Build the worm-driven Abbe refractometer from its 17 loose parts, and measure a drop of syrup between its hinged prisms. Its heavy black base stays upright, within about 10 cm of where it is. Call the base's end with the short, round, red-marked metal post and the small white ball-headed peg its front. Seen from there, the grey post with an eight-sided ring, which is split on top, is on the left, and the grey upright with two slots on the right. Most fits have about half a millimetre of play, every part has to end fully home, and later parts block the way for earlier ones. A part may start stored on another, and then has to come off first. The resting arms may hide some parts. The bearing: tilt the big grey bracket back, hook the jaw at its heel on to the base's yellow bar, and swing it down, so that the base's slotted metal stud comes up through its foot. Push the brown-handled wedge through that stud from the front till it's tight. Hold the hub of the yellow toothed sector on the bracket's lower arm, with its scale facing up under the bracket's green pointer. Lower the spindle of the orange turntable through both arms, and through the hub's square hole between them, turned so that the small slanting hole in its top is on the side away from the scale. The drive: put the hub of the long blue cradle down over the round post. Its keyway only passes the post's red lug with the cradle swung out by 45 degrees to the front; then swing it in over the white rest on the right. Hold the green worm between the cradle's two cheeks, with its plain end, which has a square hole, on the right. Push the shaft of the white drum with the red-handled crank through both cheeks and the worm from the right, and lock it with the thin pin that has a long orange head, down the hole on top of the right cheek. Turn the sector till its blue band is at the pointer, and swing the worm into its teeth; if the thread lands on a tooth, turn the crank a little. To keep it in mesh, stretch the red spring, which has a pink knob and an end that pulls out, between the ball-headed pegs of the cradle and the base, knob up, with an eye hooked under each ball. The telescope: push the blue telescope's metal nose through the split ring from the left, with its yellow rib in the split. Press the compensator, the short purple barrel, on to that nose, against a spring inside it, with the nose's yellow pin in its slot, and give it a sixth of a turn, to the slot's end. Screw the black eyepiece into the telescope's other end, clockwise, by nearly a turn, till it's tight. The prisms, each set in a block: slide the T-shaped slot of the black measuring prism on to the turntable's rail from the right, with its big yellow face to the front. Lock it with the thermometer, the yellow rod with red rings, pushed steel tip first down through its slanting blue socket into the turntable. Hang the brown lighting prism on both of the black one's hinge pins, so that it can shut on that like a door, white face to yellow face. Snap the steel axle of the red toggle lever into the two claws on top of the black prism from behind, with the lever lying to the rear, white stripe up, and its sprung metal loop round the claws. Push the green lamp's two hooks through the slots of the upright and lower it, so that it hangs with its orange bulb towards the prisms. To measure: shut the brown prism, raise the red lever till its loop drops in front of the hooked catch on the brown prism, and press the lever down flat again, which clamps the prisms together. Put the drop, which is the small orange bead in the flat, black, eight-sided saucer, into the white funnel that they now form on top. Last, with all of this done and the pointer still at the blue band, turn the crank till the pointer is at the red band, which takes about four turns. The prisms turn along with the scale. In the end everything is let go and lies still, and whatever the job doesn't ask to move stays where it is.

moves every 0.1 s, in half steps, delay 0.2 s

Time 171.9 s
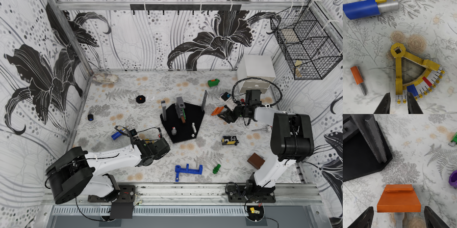C559 R566714383445570546564500576069 L461716329473584546588501548021

hold
R491508509
R484516513500498500500
R483520514
R486518512
R491512512
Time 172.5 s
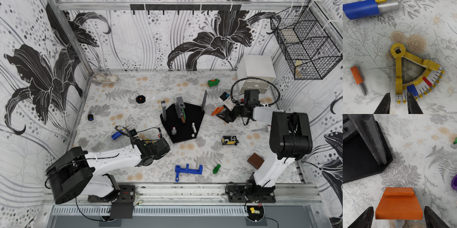C559 R563717385444570544563500578069 L461716329473584546588501548021

R492510514
R495508512
R495510512
R497512511
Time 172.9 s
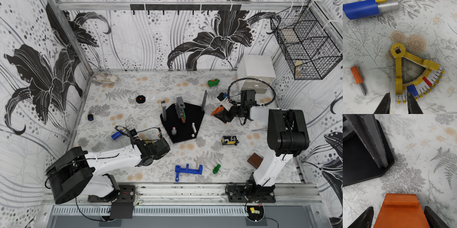C559 R561718386443570544562500579069 L461716329473584546588501548021

R497512511
R502510508
R506506506
R507502505
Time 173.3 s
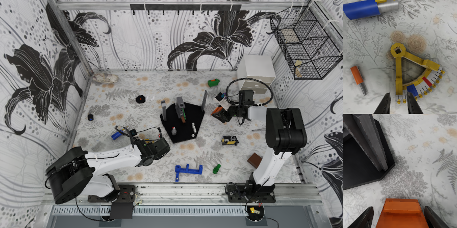C559 R560720387443569544561501579069 L461716329473584546588501548021

R507502505
R506504503
R508504502
R508504502496504497500
R508506502496504497500
R507506501496504497500
R507508496496504497500
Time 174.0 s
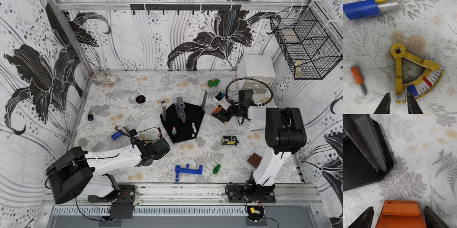C559 R560719388443569545561500579069 L461716329473584546588501548021

R507510496496504497500
R507510496495504498500
R507510496496504497500
R507508496496504497500
R507508496496504497500
R507508496496504497500
R507508496496504497500
R507508496496504497500
R507508496496504497500
R507508496496504497500
R507508496496504497500
R506508494496504497500
R504506495
R503506494
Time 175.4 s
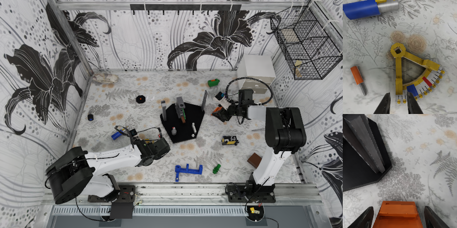C559 R560719388444569545562500578069 L461716329473584546588501548021

R503504494
R502504495
R501504493
R502504495
R501504493
R501504493
R502504495
R501504493
R501504493
R501504493
R501504493
R501504493
R501504493
R501504493
R500502496
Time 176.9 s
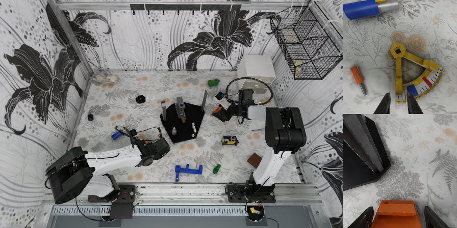C559 R560720388444570545563500578069 L461716329473584546588501548021

hold
hold
hold
R500498500500500500460
R500498500500500500460
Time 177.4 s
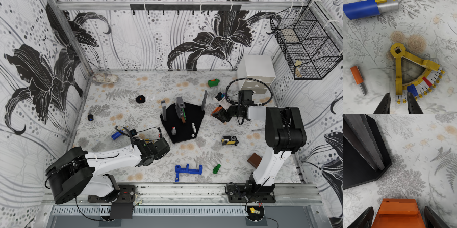C559 R560720388444570545563500578069 L461716329473584546588501548021

R500498500500500500460
R500498500500500500460
R500498500500500500460
hold
